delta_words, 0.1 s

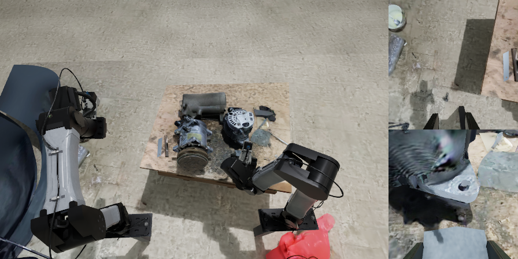R 210 888 399, 17 52 84, 98 0 -20, 62. L -329 652 389, -1 89 45, 100 0 3, 26. Camera 901, 0 86 51, 100 0 0

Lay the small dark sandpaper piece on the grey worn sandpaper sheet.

R left 13 up 30 away 3 tipaway 4 ccw 1 tipleft 5 close 3 L right 0 tipaway 0 open 1
